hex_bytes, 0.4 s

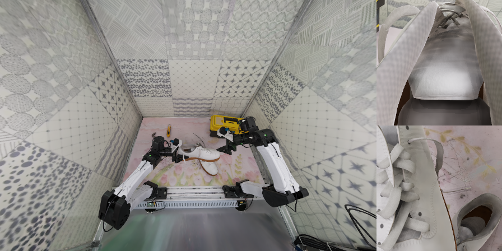R 197 567 318, -72 67 18, 26 3 96, 90. L -8 647 295, 98 17 6, 9 -18 -98, 72. Camera 913, 1 78 63, 100 -1 0

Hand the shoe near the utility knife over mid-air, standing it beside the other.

90873F8AD9308717160037D880080478D82A801A7C
